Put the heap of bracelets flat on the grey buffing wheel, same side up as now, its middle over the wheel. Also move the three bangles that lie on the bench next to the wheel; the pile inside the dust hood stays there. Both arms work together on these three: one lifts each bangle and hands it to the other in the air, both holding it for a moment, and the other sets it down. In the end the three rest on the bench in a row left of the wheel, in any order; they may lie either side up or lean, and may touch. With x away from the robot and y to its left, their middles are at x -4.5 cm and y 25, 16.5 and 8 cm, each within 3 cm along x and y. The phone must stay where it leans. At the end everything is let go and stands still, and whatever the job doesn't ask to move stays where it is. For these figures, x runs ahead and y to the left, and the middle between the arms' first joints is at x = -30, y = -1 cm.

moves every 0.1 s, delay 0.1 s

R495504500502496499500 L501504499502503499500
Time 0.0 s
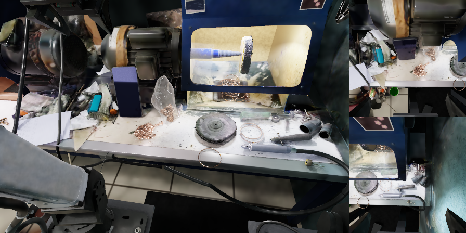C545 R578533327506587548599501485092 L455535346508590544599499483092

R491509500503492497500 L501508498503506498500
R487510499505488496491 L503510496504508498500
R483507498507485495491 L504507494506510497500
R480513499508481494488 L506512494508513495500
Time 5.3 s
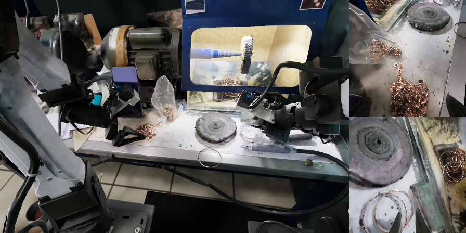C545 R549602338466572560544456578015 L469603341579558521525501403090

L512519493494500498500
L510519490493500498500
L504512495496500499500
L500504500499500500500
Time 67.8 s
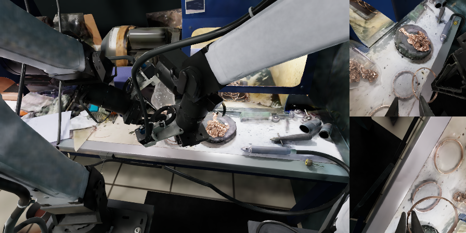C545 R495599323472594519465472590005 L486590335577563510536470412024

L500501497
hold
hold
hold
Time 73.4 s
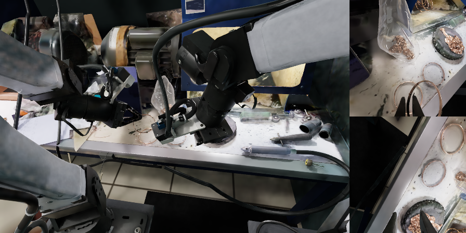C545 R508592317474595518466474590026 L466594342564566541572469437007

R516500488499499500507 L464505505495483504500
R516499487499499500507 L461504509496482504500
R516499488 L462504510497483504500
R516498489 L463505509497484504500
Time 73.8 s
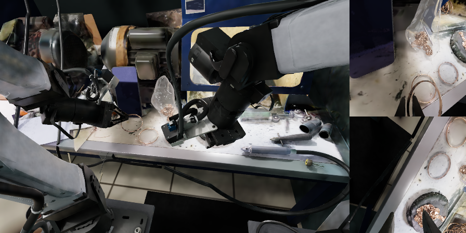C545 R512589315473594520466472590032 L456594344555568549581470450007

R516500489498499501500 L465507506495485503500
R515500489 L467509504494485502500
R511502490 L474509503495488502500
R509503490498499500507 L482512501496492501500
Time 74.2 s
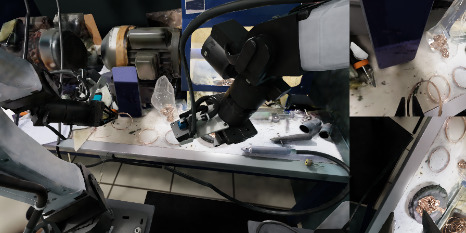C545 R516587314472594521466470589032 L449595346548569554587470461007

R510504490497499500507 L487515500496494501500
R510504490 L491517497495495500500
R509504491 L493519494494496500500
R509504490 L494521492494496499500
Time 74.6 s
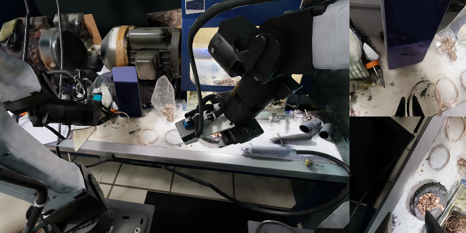C545 R518586313472594520465470589039 L447596347546569556588471463007

R509504490498500500500 L494522492494496500500
R509504491 L495521491494496500500
R507505492 L496518491494496499500
R506506492497500500500 L496516492494497499500
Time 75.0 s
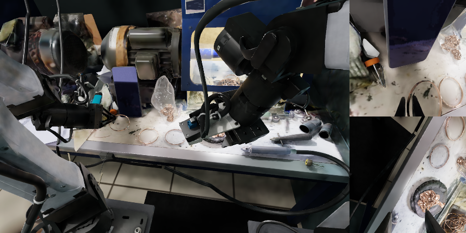C545 R519584312471593521465469588039 L447599347546569556588471463007

R504507492497500500500 L495514493494497500500
R504507492497500500500 L495512493495497500500
R504508493496501499500 L495511493495497500500
R504508493496501499500 L495511493495497500500
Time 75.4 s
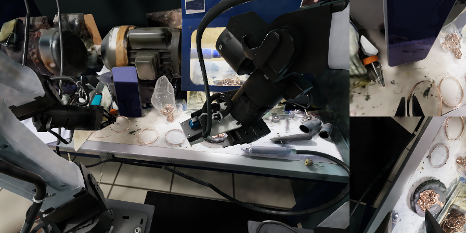C545 R520585312471593521464469588039 L446600347546569556589470464007

R503506495 L496510494496497500500
R502504496 L498507496497498500500
R501503498 L498504498
hold
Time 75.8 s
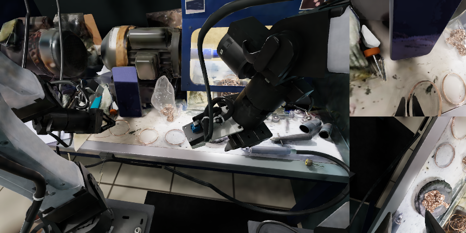C545 R520586310472594519465471589039 L446602345545571554589469467007

hold
hold
hold
L504502501500501500500
L507505501499502499500
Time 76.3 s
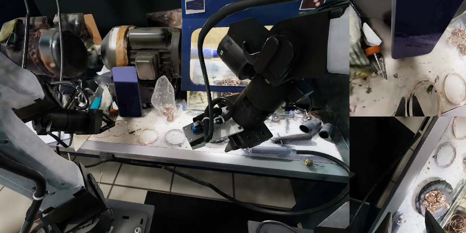C545 R520586310472594519465471589039 L445602345544571554589469468007

L508508500498503499500
L508509500498502498500
L508508500
L508507500
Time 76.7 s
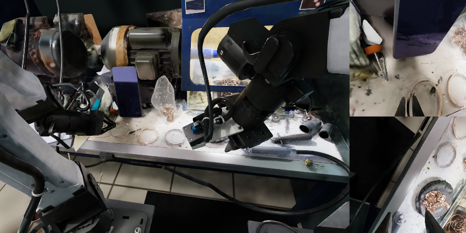C545 R520586310472594519465472589039 L445605346545572554589468468007

L507505499
L507505499
L506504499
L506503500
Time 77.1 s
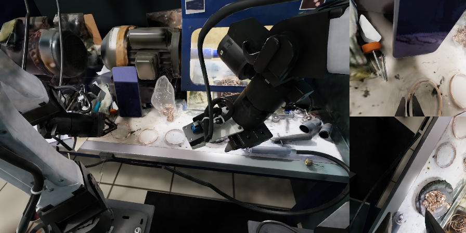C545 R520586310472594519465472589039 L446607345545572553589468468007

L503502500
L500501499500500500500
L500500500500500500514
L502499500500501500511
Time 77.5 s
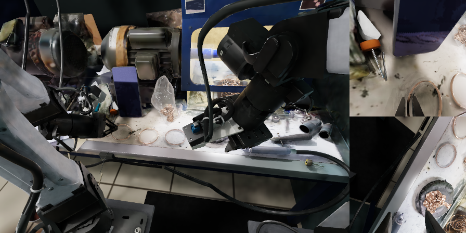C545 R520586310472594519465472589039 L446607345545572553589467469012

L502499500500501500506
L502499500
L502499500
L502499500
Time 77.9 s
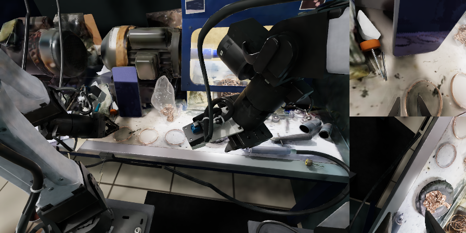C545 R520586310472594519465472589039 L446607345545572553589467469019

L500492502502502501500
L498485504504503502500
L495478506506503502500
L491472511509503503500
L489473508508501503500
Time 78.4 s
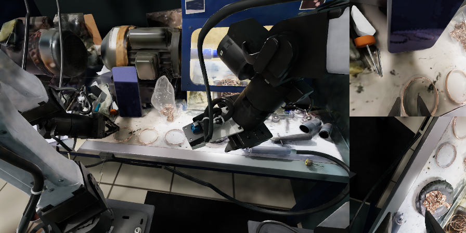C545 R520586310472594519465472589039 L446605344546572551589466468019

L491477502506501502500
L494467498504501501511
L495455497504501501511
L494445500506501502517
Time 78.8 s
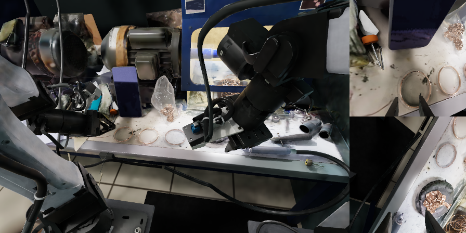C545 R520586310472594519465472589039 L445599340547574549588463470029

L493443502507500503511
L494460504506501503506
L494475507507501503500
L496487506505501502500
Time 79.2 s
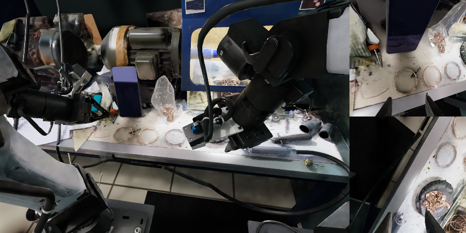C545 R520586310472594519465472589039 L444587339546573550589465470040

L497489505504501501500
L498489505504501501500
L497489505504501501500
L498491504504501501500
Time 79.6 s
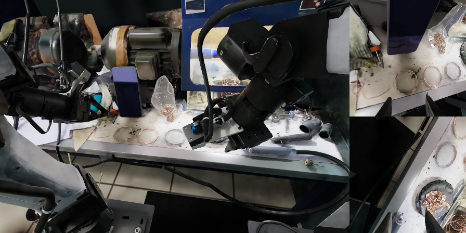C545 R520586310472594519465472589039 L444586340545573551589466469040

L499494503503500500500
L500496501
L500498501
hold
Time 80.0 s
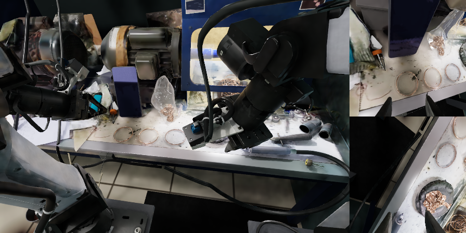C545 R520586310472594519465472589039 L444584340545572552589467468040

hold
hold
hold
hold
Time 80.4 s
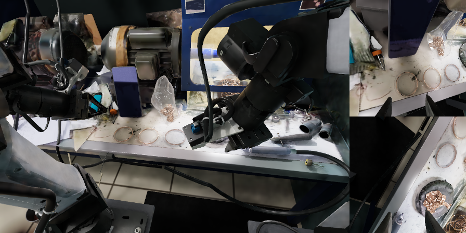C545 R520586310472594519465472589039 L444584340546572552589467468040

hold
hold
hold
hold
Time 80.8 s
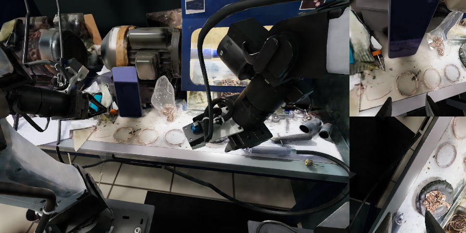C545 R520586310472594519465472589039 L444584340546572552589467468040

hold
hold
hold
hold
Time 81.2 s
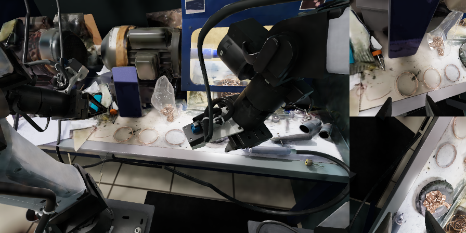C545 R520586310472594519465472589039 L444584340546572552589467468040

done
